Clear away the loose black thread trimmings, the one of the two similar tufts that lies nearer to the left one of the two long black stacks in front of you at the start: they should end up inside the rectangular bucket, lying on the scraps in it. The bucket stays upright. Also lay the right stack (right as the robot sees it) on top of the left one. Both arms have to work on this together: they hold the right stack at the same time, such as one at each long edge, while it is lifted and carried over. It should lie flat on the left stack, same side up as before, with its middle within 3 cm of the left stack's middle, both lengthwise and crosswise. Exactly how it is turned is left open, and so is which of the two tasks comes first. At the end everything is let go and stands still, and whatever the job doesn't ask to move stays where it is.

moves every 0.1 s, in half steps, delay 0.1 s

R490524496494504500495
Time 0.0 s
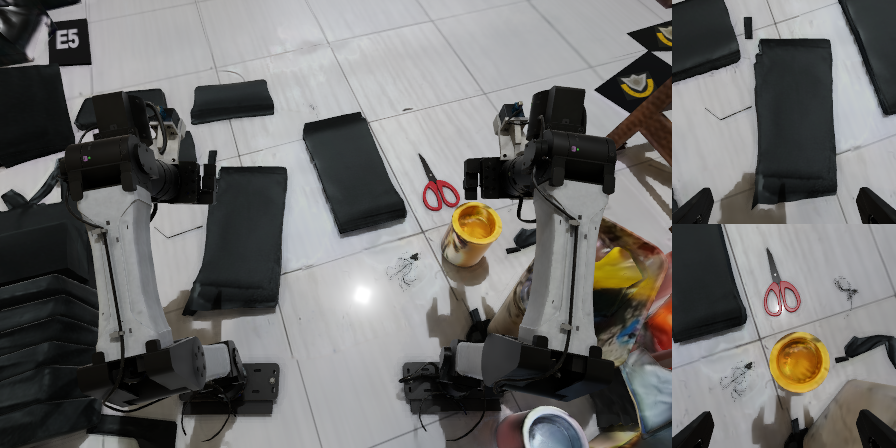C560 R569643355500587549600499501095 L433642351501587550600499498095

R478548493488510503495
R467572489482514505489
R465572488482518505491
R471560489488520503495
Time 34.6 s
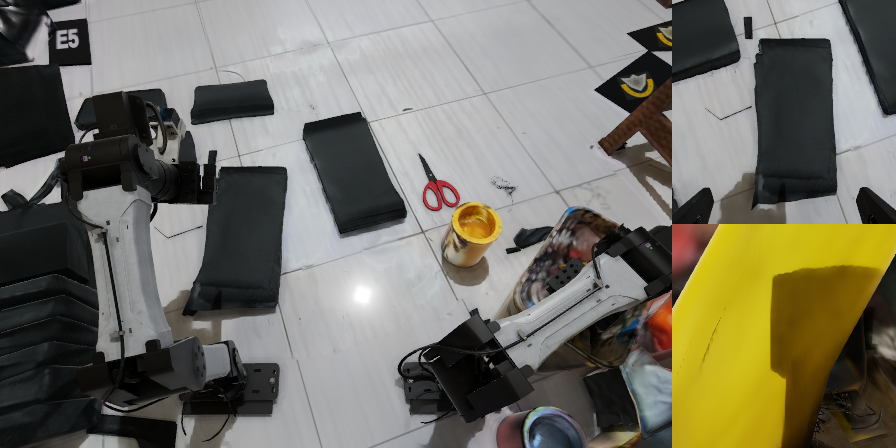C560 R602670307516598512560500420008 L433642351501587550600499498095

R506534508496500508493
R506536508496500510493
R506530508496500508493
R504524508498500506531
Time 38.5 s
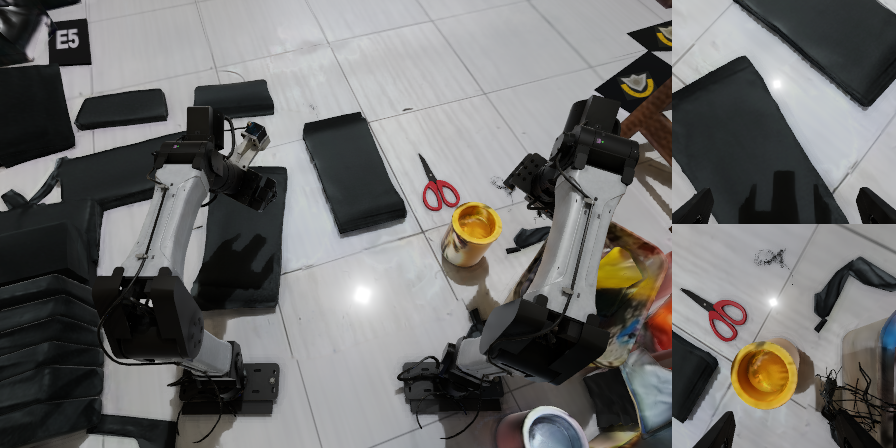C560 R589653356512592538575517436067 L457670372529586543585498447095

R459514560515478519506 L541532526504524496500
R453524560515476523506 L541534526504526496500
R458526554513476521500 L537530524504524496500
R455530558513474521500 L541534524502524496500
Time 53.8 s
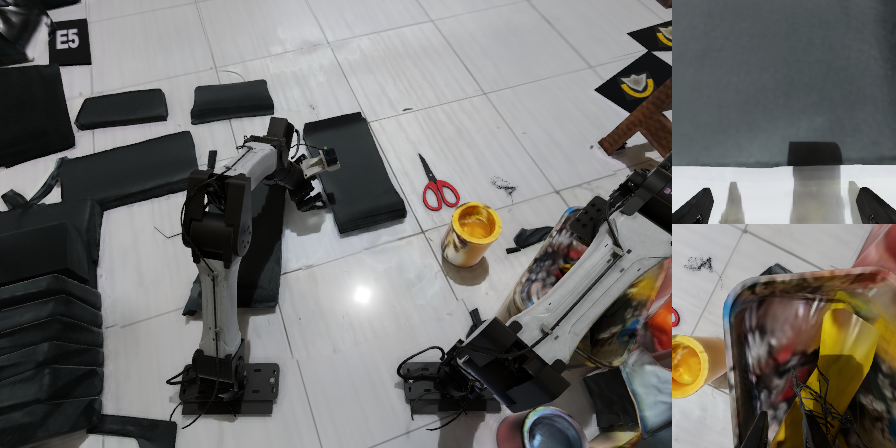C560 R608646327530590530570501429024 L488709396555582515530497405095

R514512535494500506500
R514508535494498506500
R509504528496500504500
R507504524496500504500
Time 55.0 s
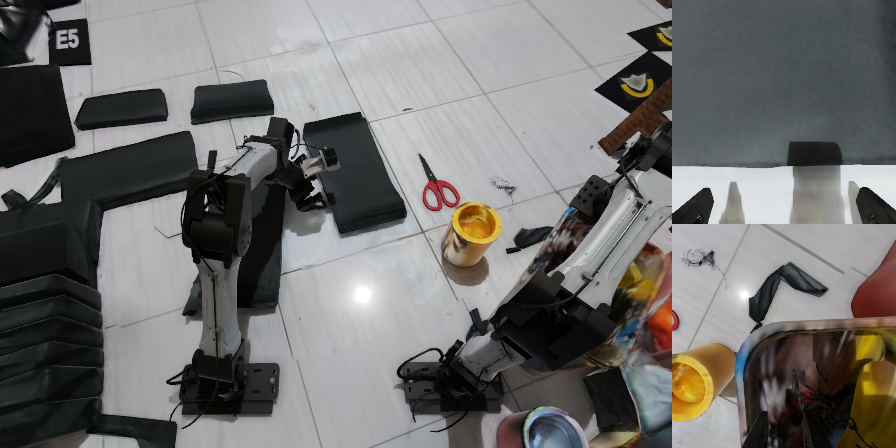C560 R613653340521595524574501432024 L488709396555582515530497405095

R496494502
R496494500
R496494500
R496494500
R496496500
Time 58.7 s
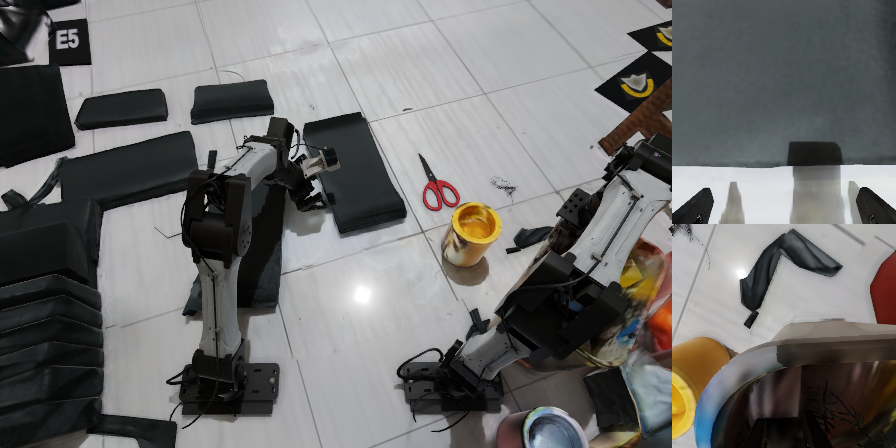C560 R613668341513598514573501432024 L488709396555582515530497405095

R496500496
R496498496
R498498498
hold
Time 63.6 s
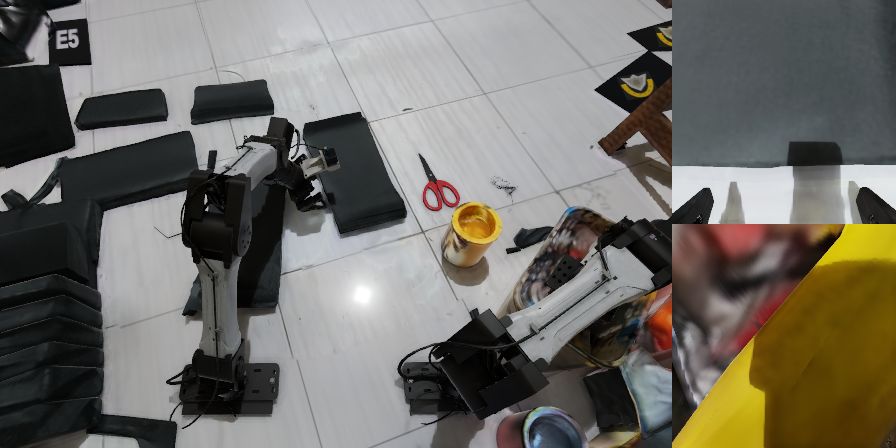C560 R600670310509599512576501435024 L488709396555582515530497405095

R508516494
R508512496
R510514496
R510514496
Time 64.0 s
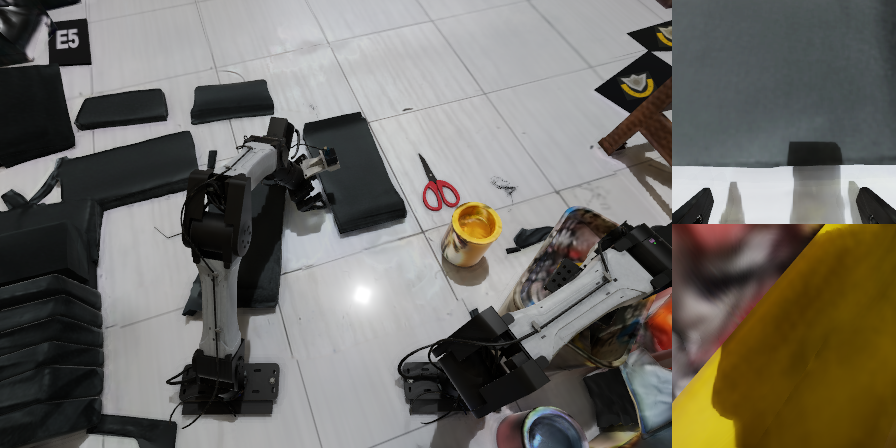C560 R601673309509599511576501435024 L488709396555582515530497405095

R510516496
R508514496
R506514498
R506516498
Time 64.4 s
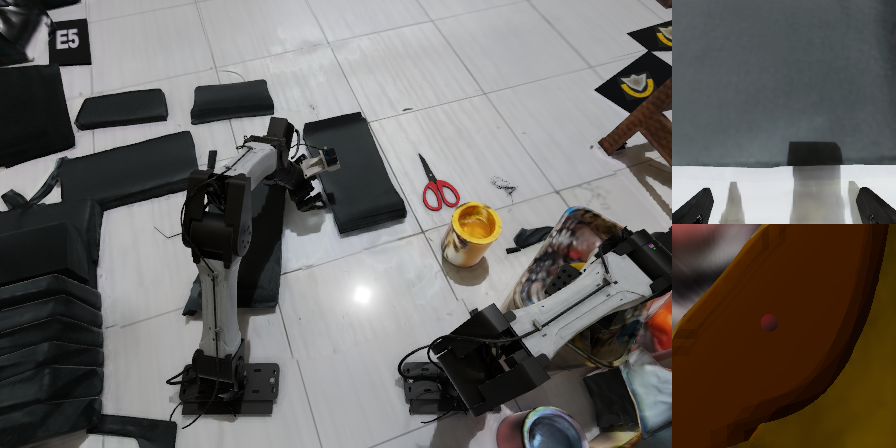C560 R602675308509599511576500435024 L488709396555582515530497405095

R504516498
R504512500
R504510500
R504512500
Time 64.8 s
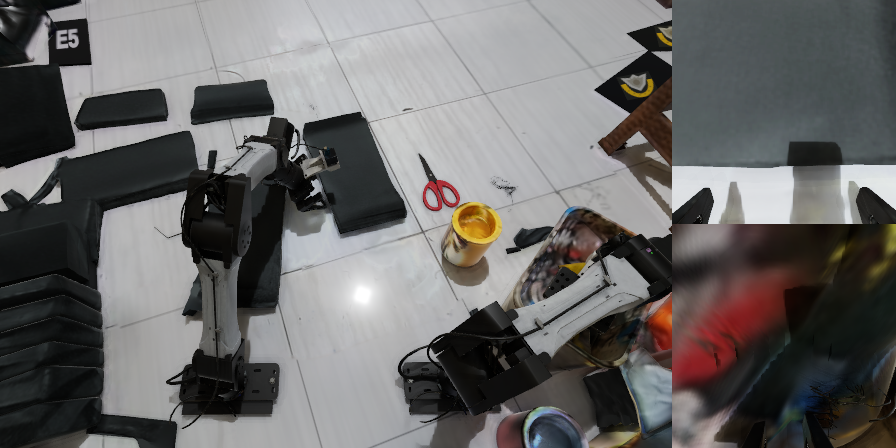C560 R602678307508599511576500435024 L488709396555582515530497405095

R504514498
R504510498
R504510500
R504510500
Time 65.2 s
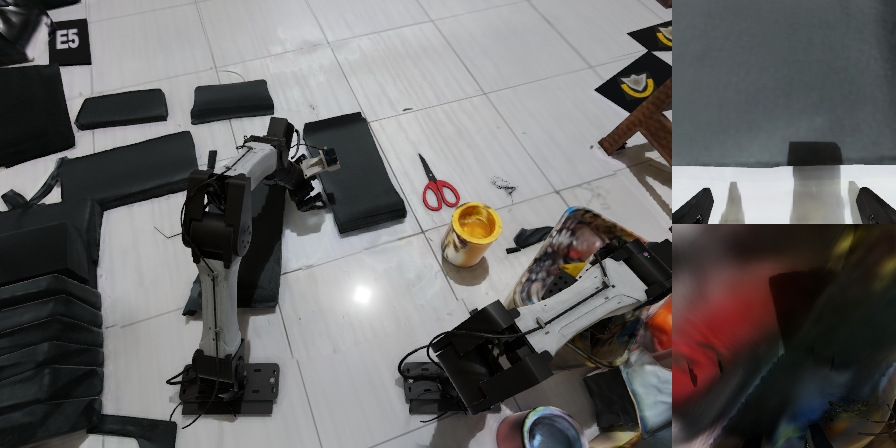C560 R603681307508599510576501435024 L488709396555582515530497405095

R502512500
R504508500
R502502502
R502498502
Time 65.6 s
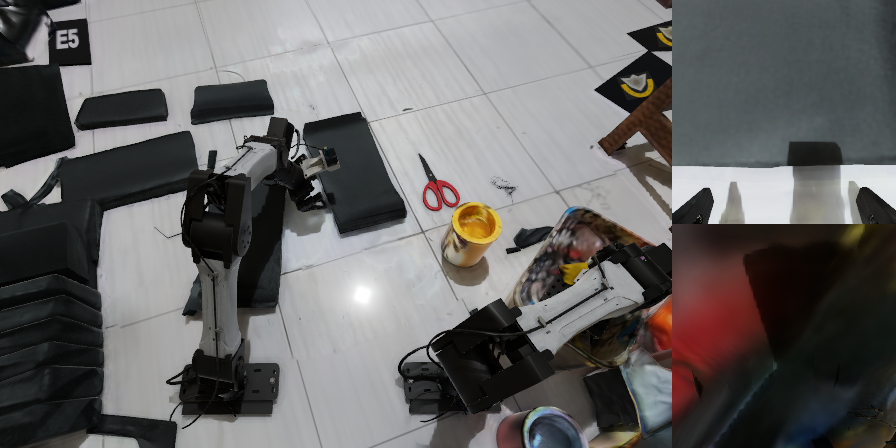C560 R603683307508599510576500435024 L488709396555582515530497405095

hold
R500496500
R498496500
R498496500
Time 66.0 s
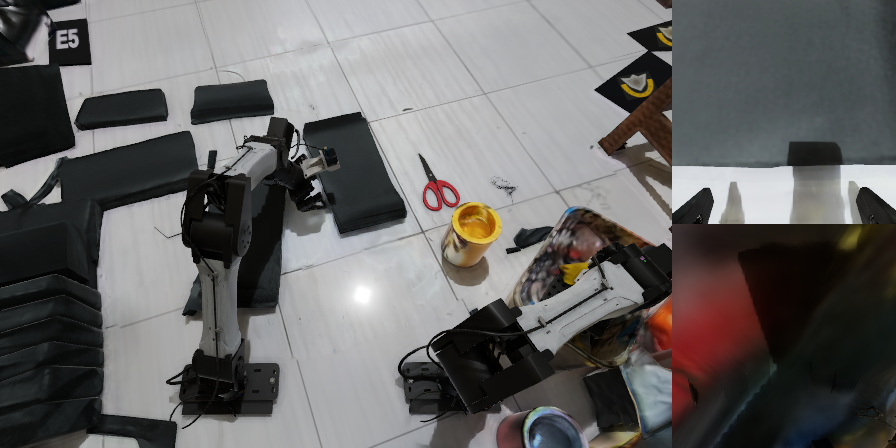C560 R604684307509599510576500435024 L488709396555582515530497405095

R498496500
hold
hold
hold
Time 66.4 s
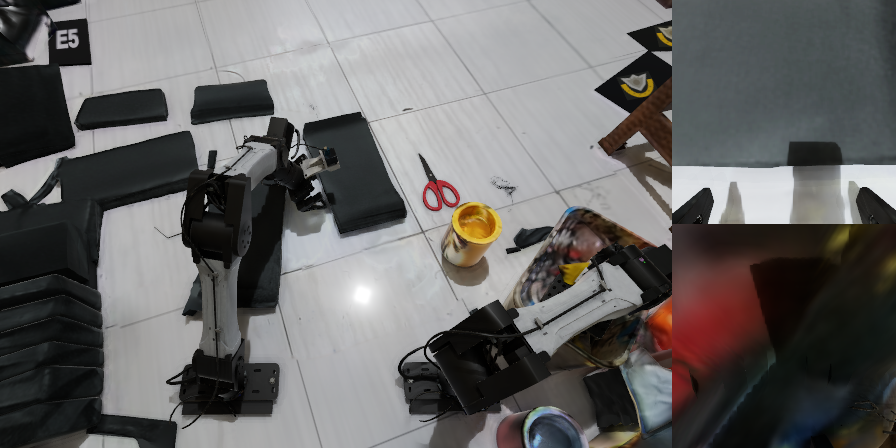C560 R604683306510599511576500435024 L488709396555582515530497405095

hold
hold
hold
hold
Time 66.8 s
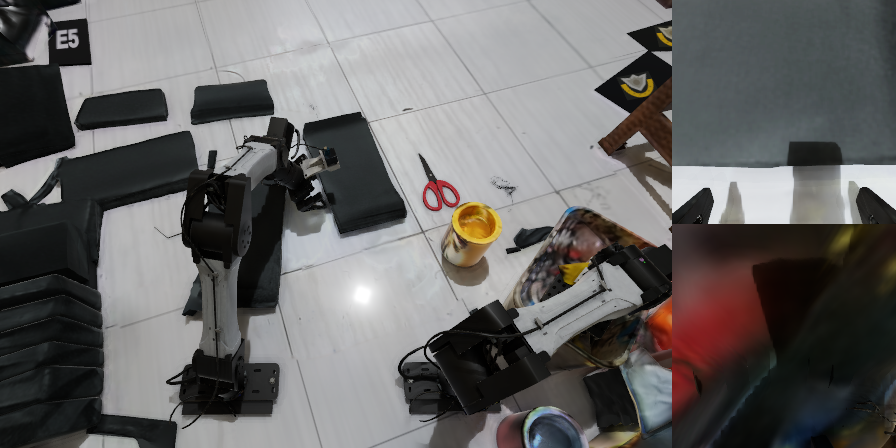C560 R604683307509599511576500435024 L488709396555582515530497405095

R502506500498500500500
R504510500496502498500
R506516500494502496500
R510518500492502494500
R512514499492502494500
R514514499492502494500
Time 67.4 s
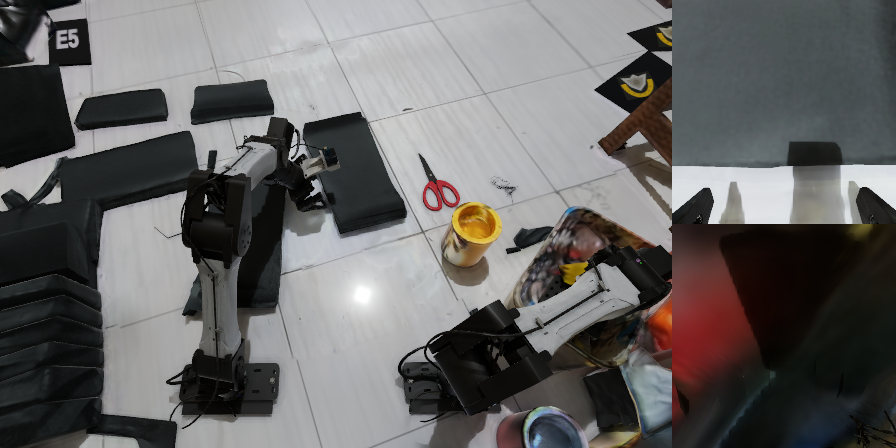C560 R603685307509599510576499435024 L488709396555582515530497405095

R514516495492502492500
R514522495490502492500
R500500500500500500500
R500500500500500500500
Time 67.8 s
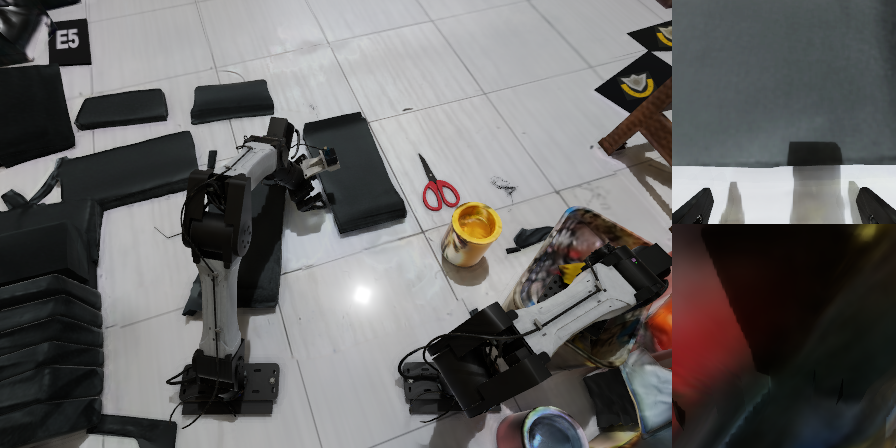C560 R604685307512599509576497436024 L488709396555582515530497405095

R500498500
hold
R504488502
R504476500500502502500
R504452502502502502500
R504432504506502502500
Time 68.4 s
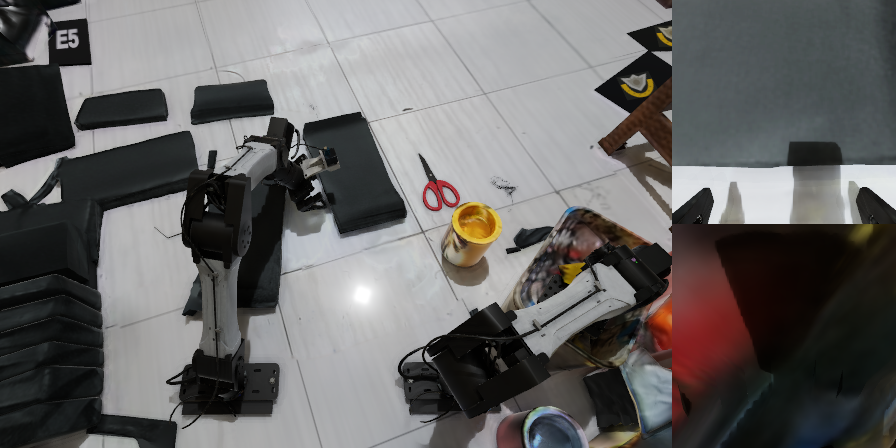C560 R604684307512599509576497435024 L488709396555582515530497405095

R500412506512502495507
R494404506516500493507
R490400506520500489509
R490396508525498483505
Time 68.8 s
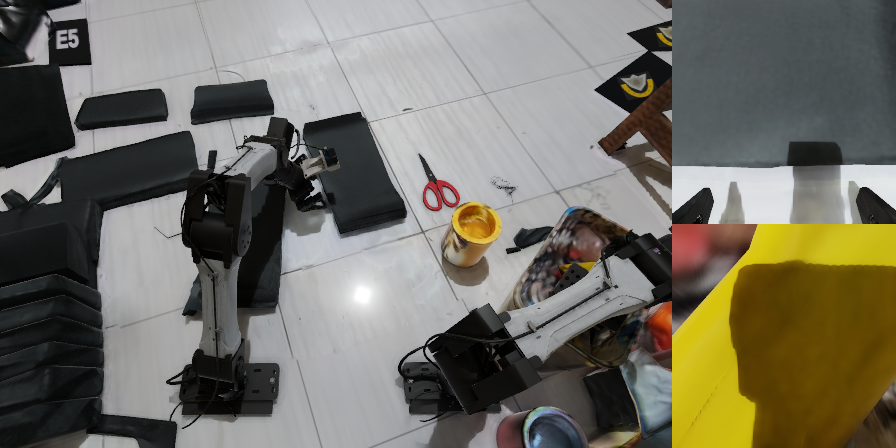C560 R605673308515598514575498434031 L488709396555582515530497405095

R490400508527498481507
R492404510529498479505
R494436510521496487500
R496466510512496493500
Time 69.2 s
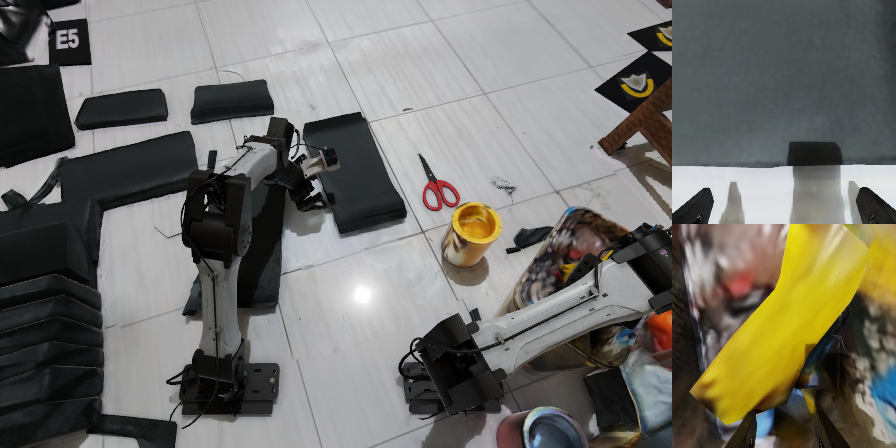C560 R604656308526592528574499433040 L488709396555582515530497405095

R498488510506496498500
R502492508
R504492506
R504492506
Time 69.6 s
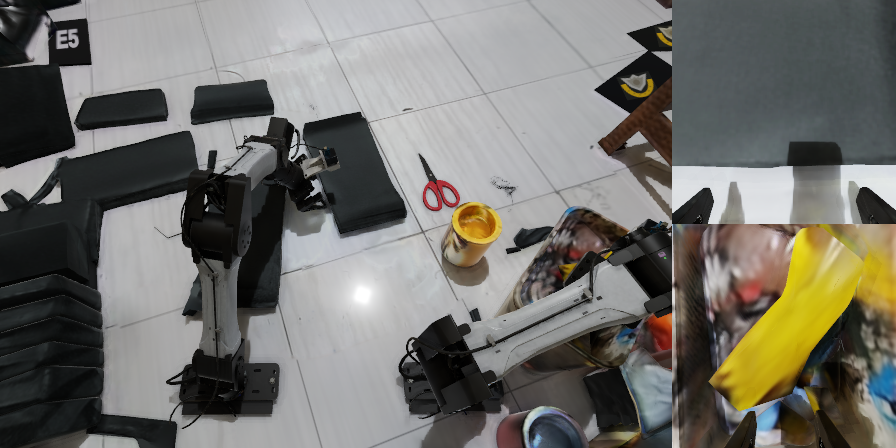C560 R604654308527591531575500434040 L488709396555582515530497405095

R504492506
R506494504
R506494504
R504498502
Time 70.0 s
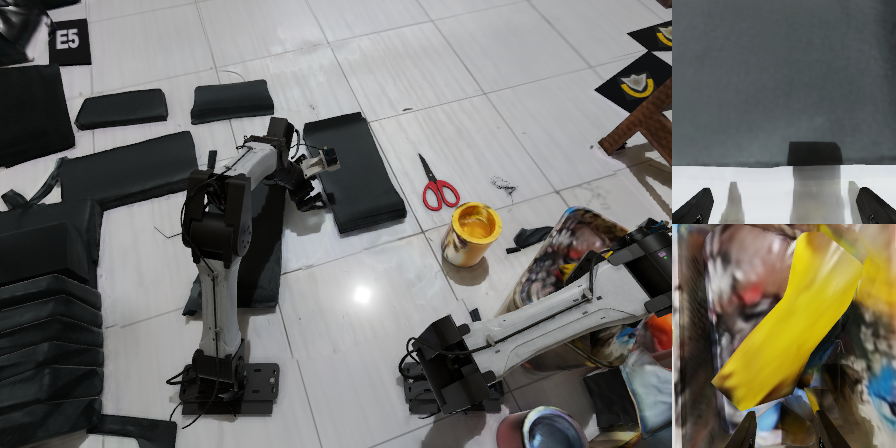C560 R604653309527591532575500434040 L488709396555582515530497405095

R504498502
hold
hold
hold
hold
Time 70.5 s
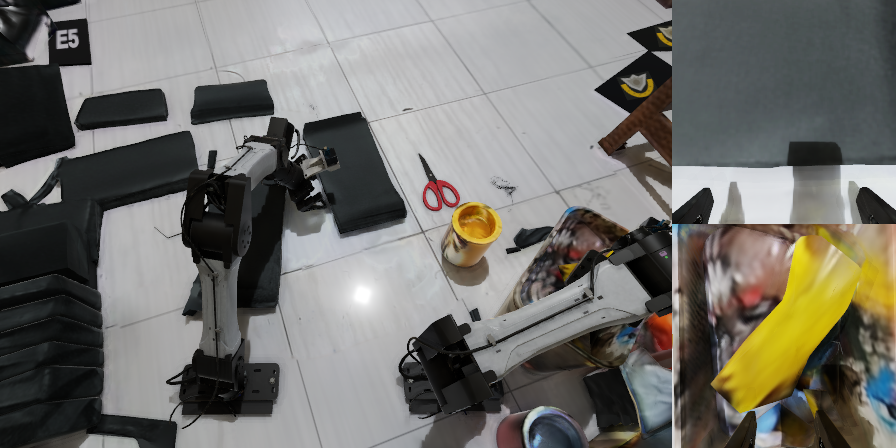C560 R604653309528591532575500434040 L488709396555582515530497405095

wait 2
R493496528500498504500
R486494555500496506500
R481492575500496508510
R485494575500502510510
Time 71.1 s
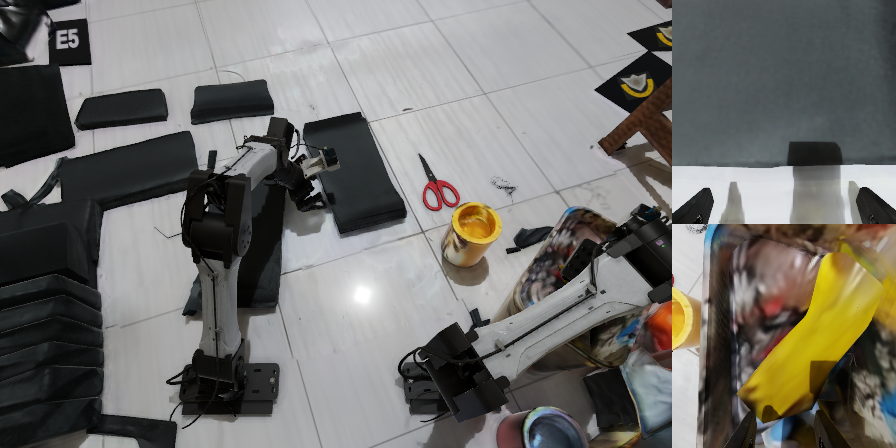C560 R602652316524591535580502440042 L488709396555582515530497405095

R489492567500508508506
R491490568500508508508
R491490570498508508507
R491492572498508508500
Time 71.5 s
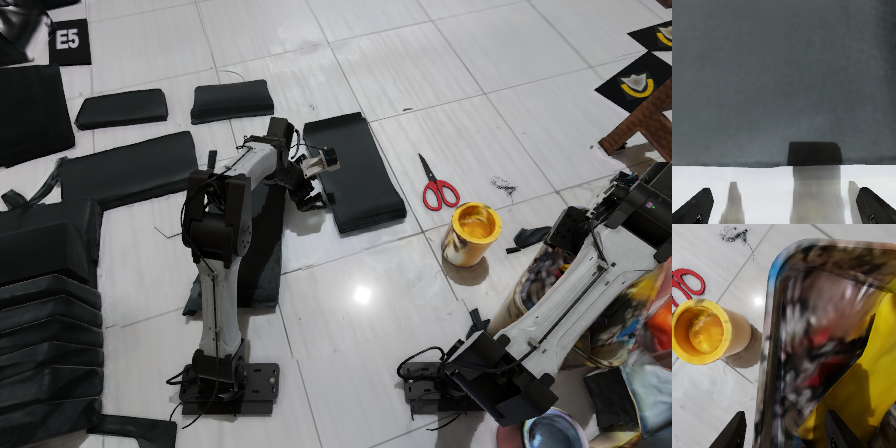C560 R598650329517591537582507444055 L488709396555582515530497405095

R491494574498506508507
R489496575500506508507
R489494575500504508500
R481500573500502510505
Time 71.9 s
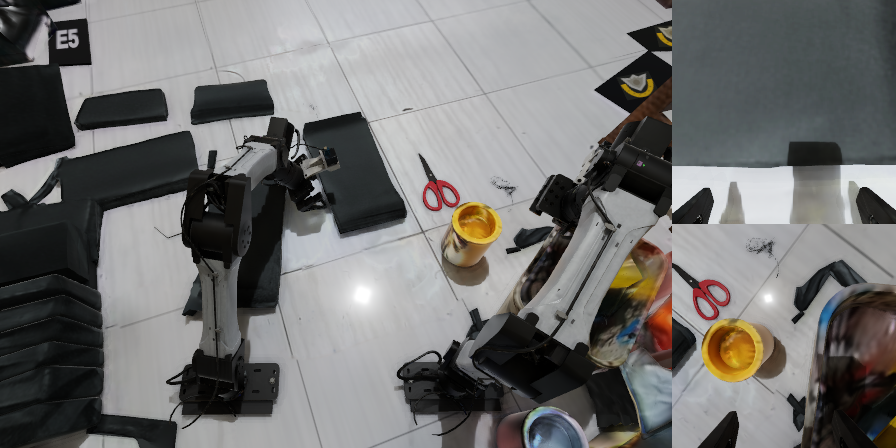C560 R595649343511592538584511446063 L488709396555582515530497405095

R475508573501498514505
R475514561501498514500
R467524556503492520500
R458532554505488524500
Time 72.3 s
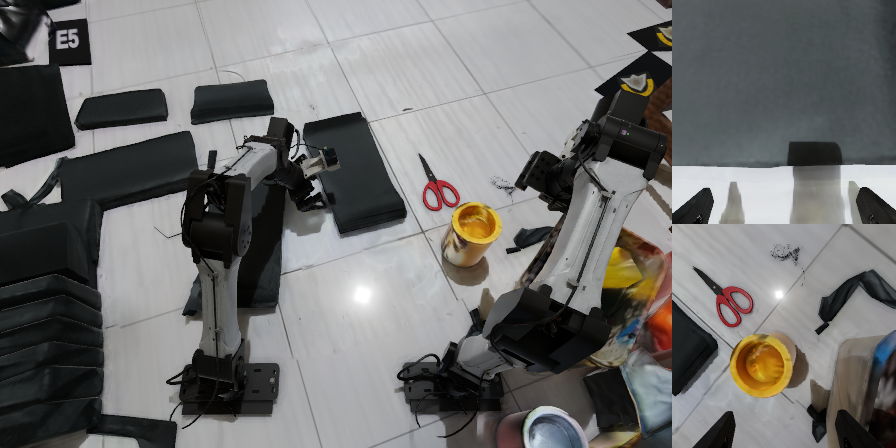C560 R591649354505592538585516449067 L488709396555582515530497405095

R458532548505488522500
R450544550503484526507
R444554551501482528507
R448552546501482526500
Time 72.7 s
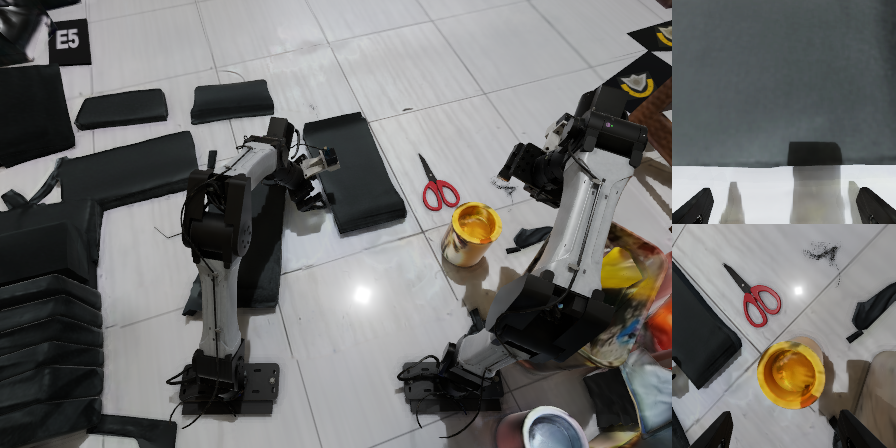C560 R584653363491591542586528458072 L488709396555582515530497405095

R446552549503482528500
R444550551505480530500
R448548546505482528500
R444552549503480528507
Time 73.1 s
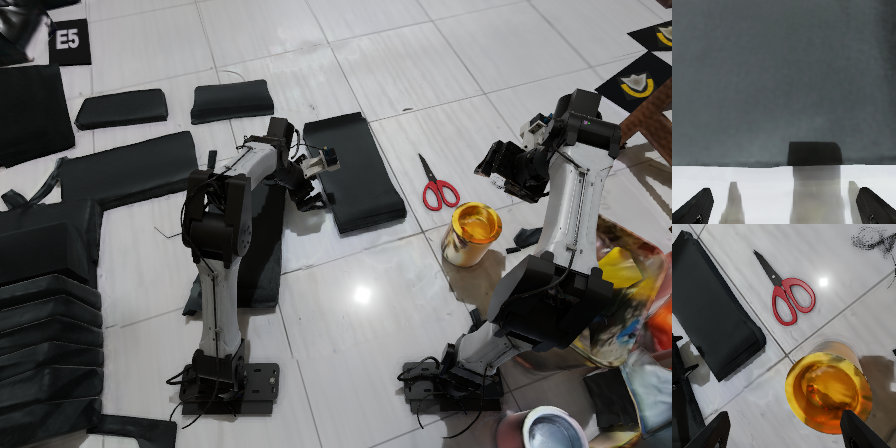C560 R576660370475587542585540467074 L488709396555582515530497405095

R440552551503478530507
R444548547503478526500
R442552547505476528500
R440552547505476530500
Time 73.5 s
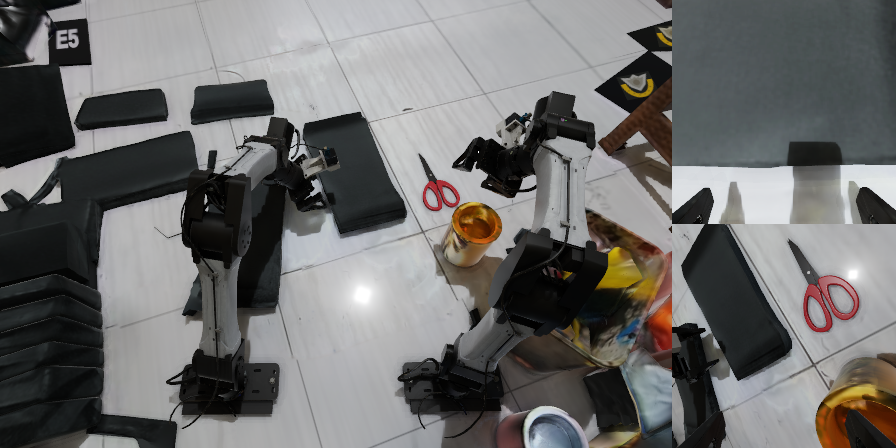C560 R567666378460582541582552476080 L488709396555582515530497405095

R446548541505478528500
R442550543505476528506
R440552543505476530506
R444546539505476528500
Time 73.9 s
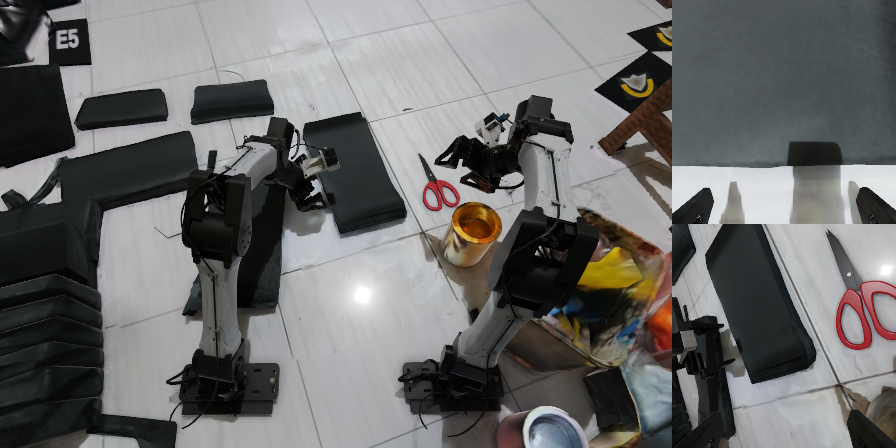C560 R559673385446575538577562487084 L488709396555582515530497405095

R442548541505476530500
R440546545505476530500
R444536543507478528500
R442534547509476528507
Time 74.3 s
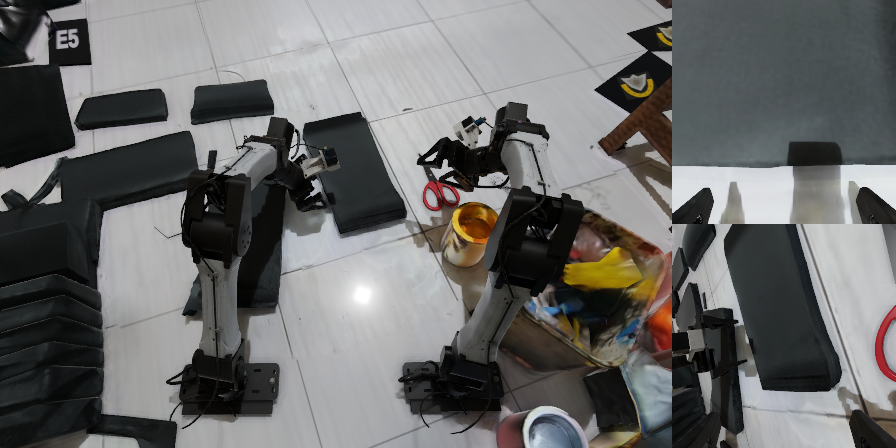C560 R551681392433567532569572495086 L488709396555582515530497405095

R440532547511476530507
R448528544509478528500
R452536534507480528500
R459534526505482524500
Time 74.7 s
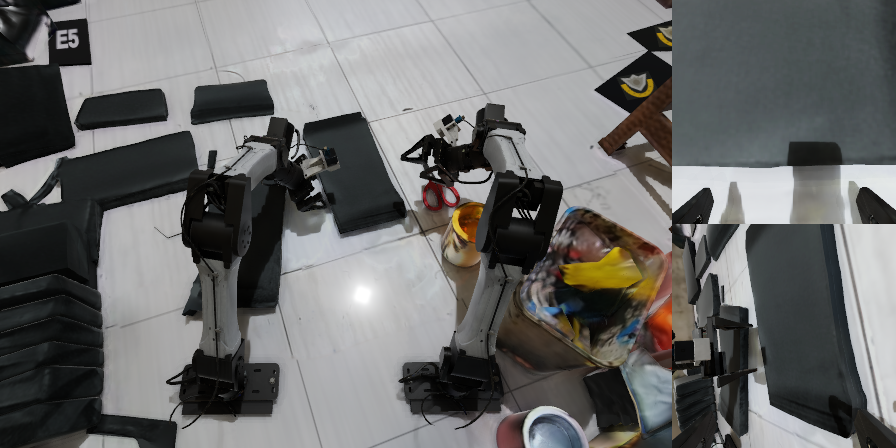C560 R543687400422557526560580505092 L488709396555582515530497405095

R465532522505484522500
R473526517505488518500
R480526509503490514500
R486524503500494510500
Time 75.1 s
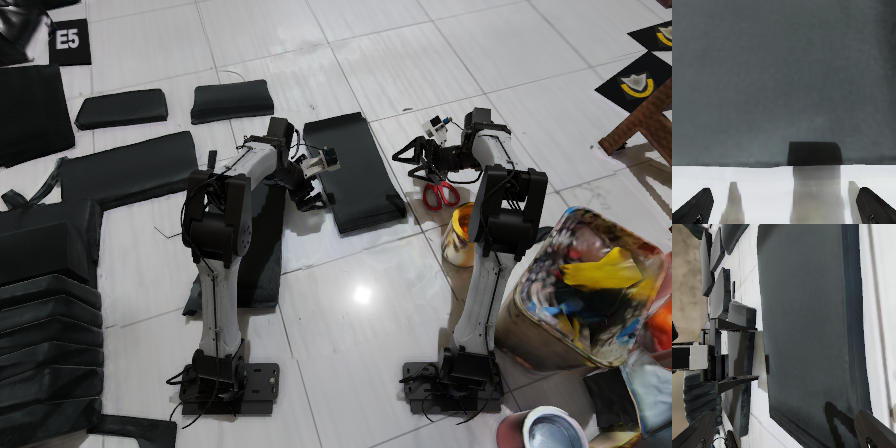C560 R538692404416549523553584511092 L488709396555582515530497405095

R490524500500494508500
R490526498500496506500
R490528498498496506500
R490530496496496506500
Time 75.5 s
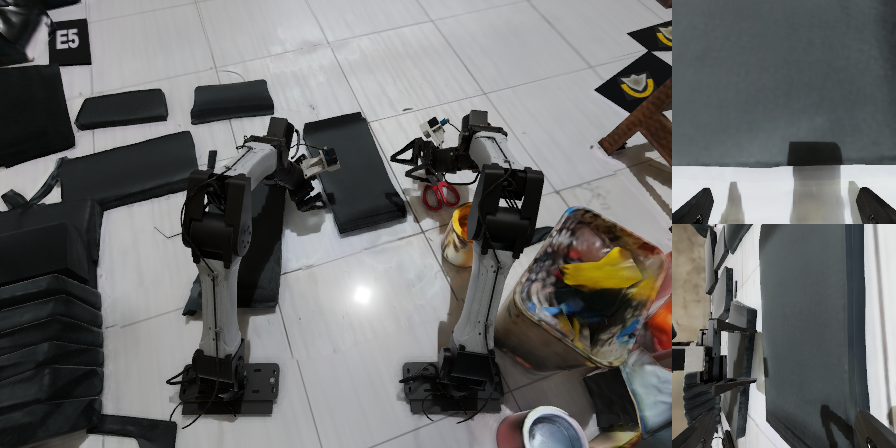C560 R537694405415548522551585514092 L488709396555582515530497405095

R492536494494496508500
R492532492494496506500
R494524492494496506500
R494516490496498506500
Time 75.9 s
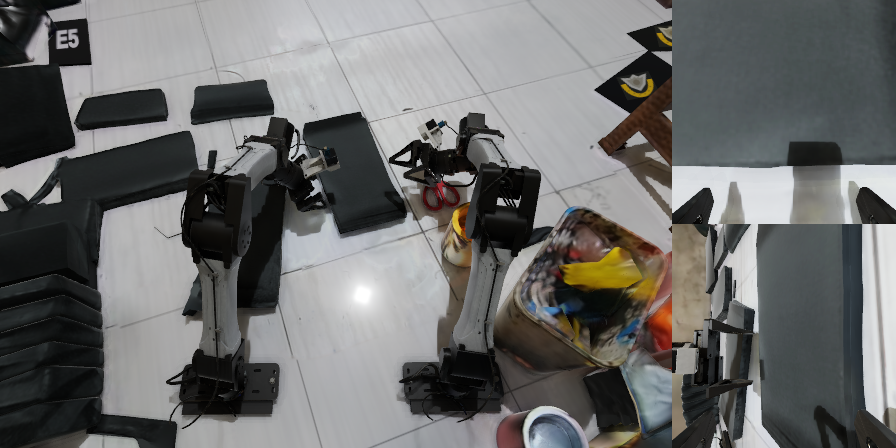C560 R537697406414547522550585514092 L488709396555582515530497405095

R494514490496498504500
R494514490496498504500
R493516488494498504500
R495516488492498504500
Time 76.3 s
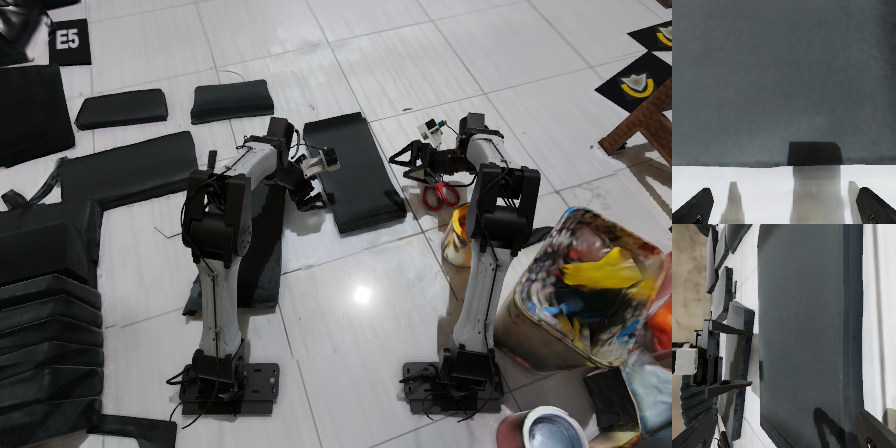C560 R536697406414546522550585516092 L488709396555582515530497405095

R496514490494498504500
R498512492494498502500
R500506494
R500502496
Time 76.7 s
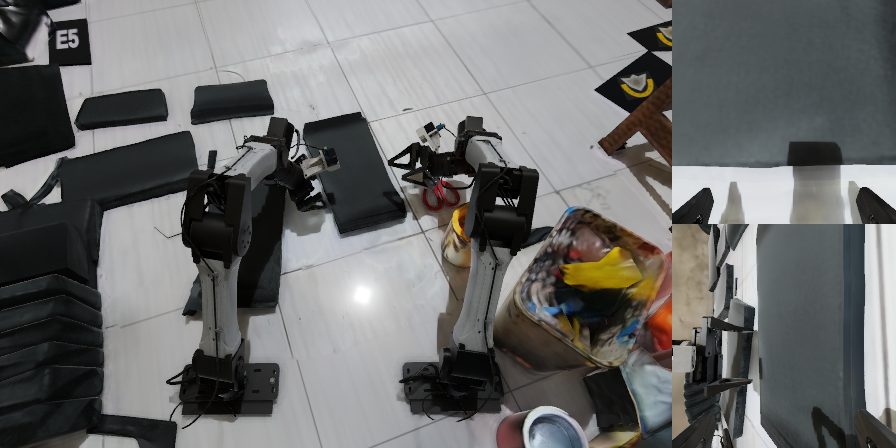C560 R536698405413545520548586514092 L488709396555582515530497405095

hold
hold
hold
hold
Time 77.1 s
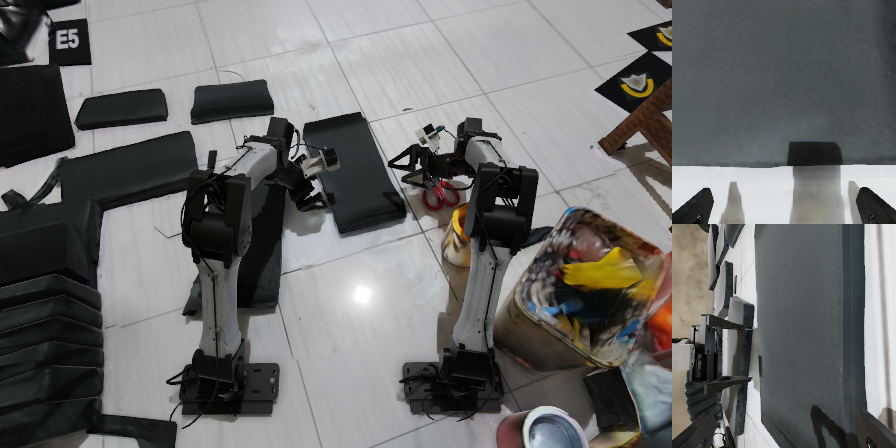C560 R536699404413545520548587513092 L488709396555582515530497405095

R500496502
R502496502
R502498504
R500498502
R500498504
R500498504
R502496504
R502498502
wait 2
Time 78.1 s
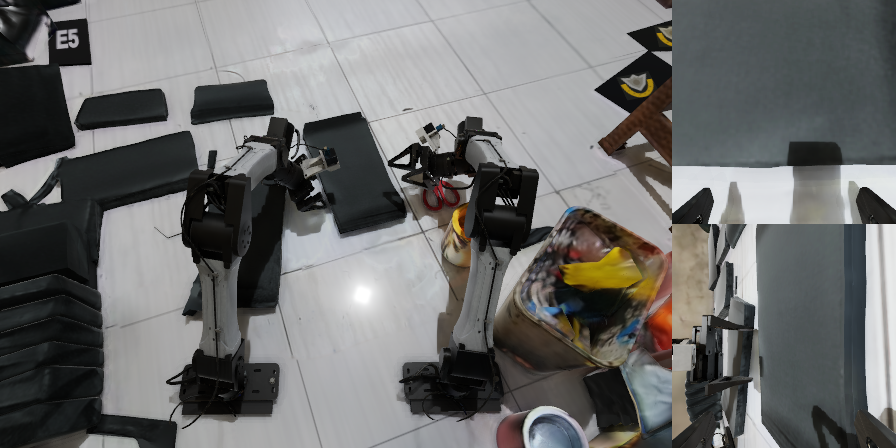C560 R536698405413545520548587514092 L488709396555582515530497405095

hold
R498518498 L504518496
R494532498 L506532492500498500500
R492542496 L506540490
R492548494 L506538494
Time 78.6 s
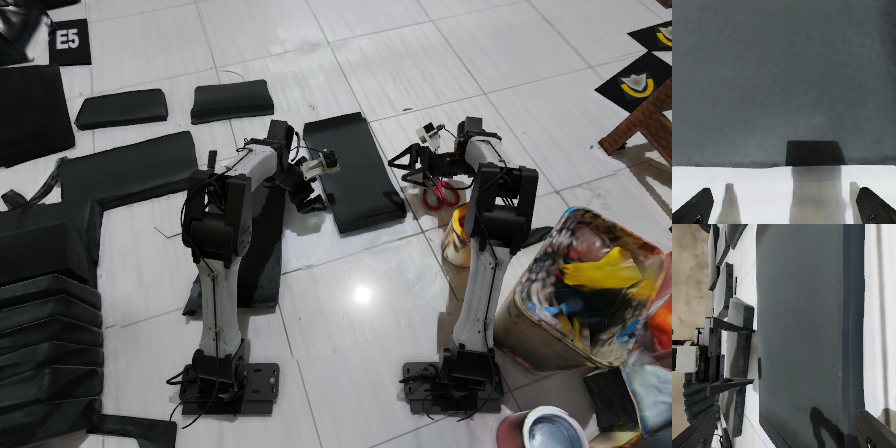C560 R536699405413545520548586515092 L488712395554583515531497405095

R494546494 L508530504
R496536496 L508528506
R498530496 L506530504
R498528496 L504534500
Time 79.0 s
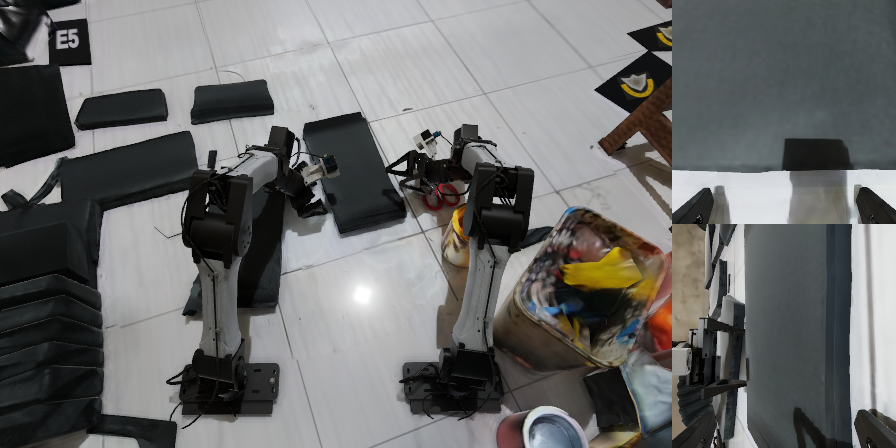C560 R535704405413545520548586515092 L488714395555582516531498405095

R498528494 L504538498
R498532494 L504544496
R498528492 L504544494
R498528490494502500500 L504540494
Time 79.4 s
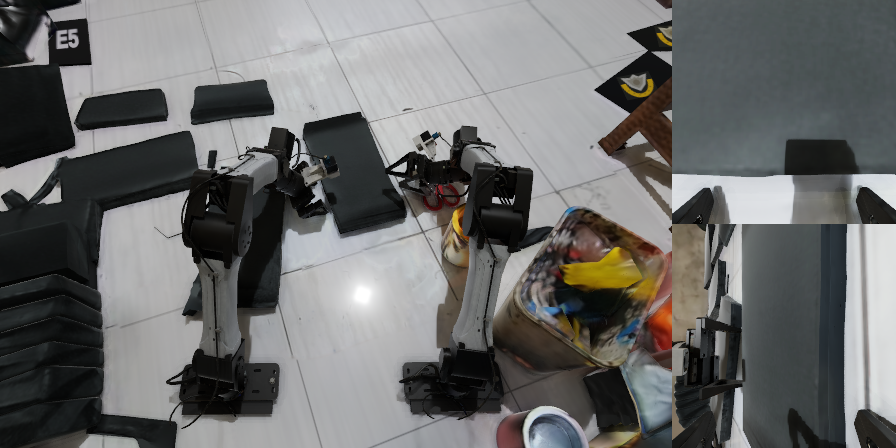C560 R535706405413545520548586516092 L488715395555582518531500405095

R498528490494502500500 L504536494
R498528490492502498500 L504534492494500502500
R499530488492502498500 L504536492494500502500
R499530488492500496500 L504536490494500502500
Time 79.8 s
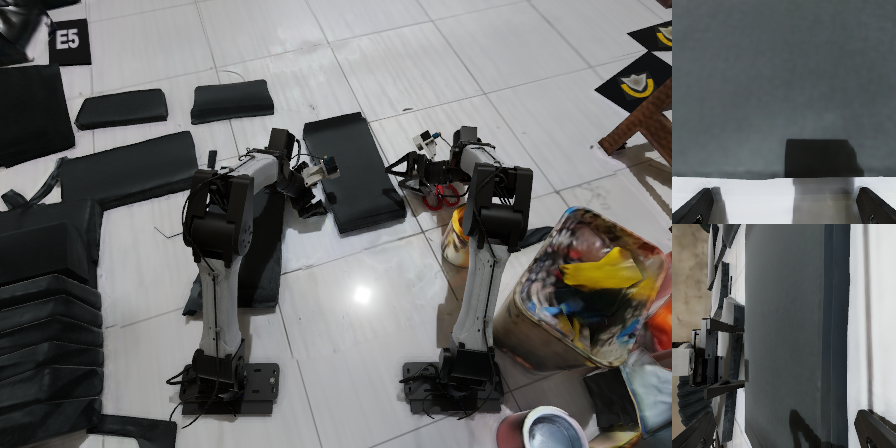C560 R535706405412543521547587516092 L488716396555581519531501405095

R499530488492500496500 L501534488492500502500
R499530488492500496500 L499532486492500504500
R500530490494500496500 L497532486492500504500
R500530490494500494500 L497532484490500504500
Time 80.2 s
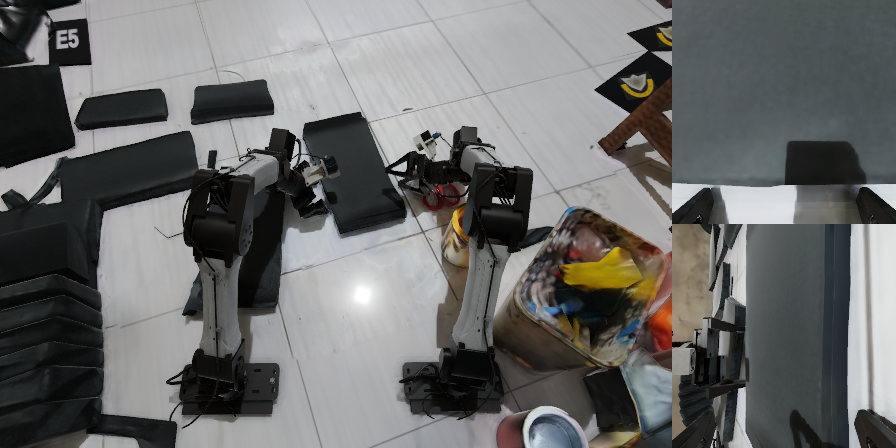C560 R535706406412543521546587516092 L489716397556580520531501405095

R483524477488498497500 L511524483490502504500
R464520466480498499500 L525518481488504505500
R454518458478494503500 L539508486492506498500
R444514453474492507500 L550498490496508494500
R444506453474490511500 L556490493501510488500
